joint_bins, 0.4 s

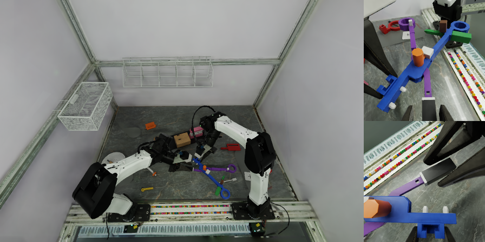R joints 31 115 96 -88 -39 -115, 225 -48 148, -52 43 -74, 64 76 -1, 26. L joints -35 82 45 -16 56 50, 177 12 155, -20 -87 -44, -97 23 -2, 29. Camera -114 58 871, 64 -2 -77, -2 -100 1

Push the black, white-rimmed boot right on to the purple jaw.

128 128 128 128 128 128 39 134 131 108 176 147 108 82
